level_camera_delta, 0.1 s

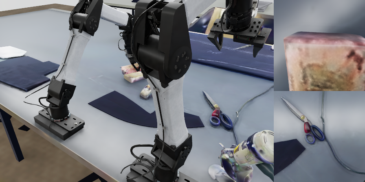R 284 209 603, 31 87 38, 78 -1 -63, 95. L -5 459 1060, 18 97 15, 30 9 -95, 61. Camera 535, 0 50 87, 100 0 0

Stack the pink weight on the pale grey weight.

R500500500 L483528496495498508533
